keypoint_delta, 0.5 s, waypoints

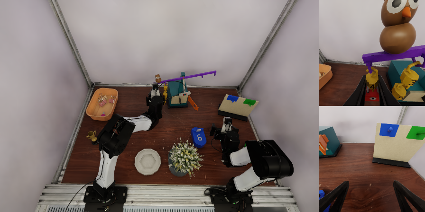R 386 816 501, 16 29 94, 99 -7 -14, 92. L -16 701 664, -9 7 99, 100 1 9, 24. Camera 894, 2 79 62, 100 -2 0

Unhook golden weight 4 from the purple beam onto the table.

L497493499491505498505495500
